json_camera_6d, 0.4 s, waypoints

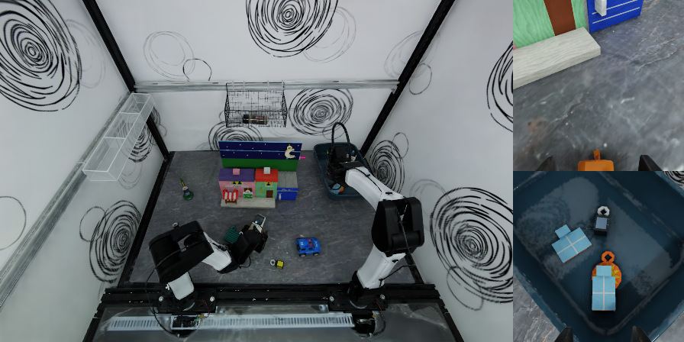R 375 26 932, 40 10 91, 79 47 -40, 40. L 14 252 897, 42 -26 87, 87 39 -30, 54. Camera 890, 0 -64 -77
{"right": {"position": [0.375, 0.026, 0.932], "rotation": [0.467, -0.877, -0.114, 0.788, 0.472, -0.396], "gripper": 0.040}, "left": {"position": [0.014, 0.252, 0.897], "rotation": [0.266, -0.882, -0.390, 0.870, 0.394, -0.297], "gripper": 0.054}}

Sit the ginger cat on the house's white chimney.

{"right": {"position": [0.375, 0.025, 0.932], "rotation": [0.467, -0.877, -0.116, 0.787, 0.472, -0.397], "gripper": 0.040}, "left": {"position": [0.015, 0.251, 0.897], "rotation": [0.266, -0.882, -0.389, 0.870, 0.394, -0.297], "gripper": 0.012}}
